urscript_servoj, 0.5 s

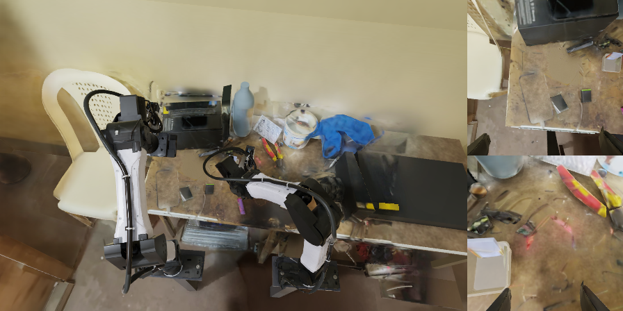R joints 47 105 62 -19 40 49, 354 -6 68, 72 -16 -67, -21 -98 1, 55. L joints 12 78 99 -83 6 10, 282 275 303, 48 0 -88, 1 -100 1, 92. Camera -150 32 970, 53 2 -85, 7 -100 2
servoj([0.8258, 1.8245, 1.0747, -0.3263, 0.7055, 0.8466]) # right
rq_move(102) # right
servoj([0.2177, 1.3614, 1.7354, -1.4573, 0.1118, 0.1792]) # left
rq_move(0) # left

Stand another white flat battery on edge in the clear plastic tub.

servoj([0.6298, 1.6347, 1.1069, -0.7220, 0.3088, 0.9466]) # right
rq_move(100) # right
